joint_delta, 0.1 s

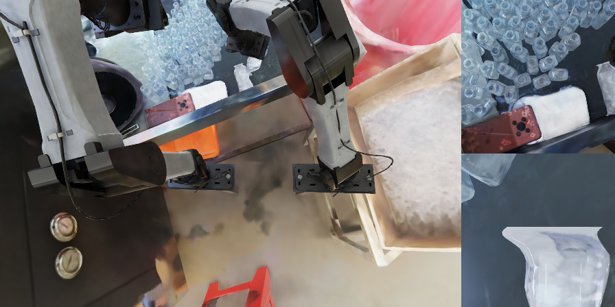R joints 36 124 93 -47 17 54, 402 37 48, 34 -12 -93, -34 -94 0, 75. L joints 14 78 99 -84 7 10, 279 234 321, 48 -2 -88, 1 -100 2, 92. Camera -74 -16 669, 21 17 -96, 3 -99 -17

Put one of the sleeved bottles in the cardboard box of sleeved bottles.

R486514474520489483499
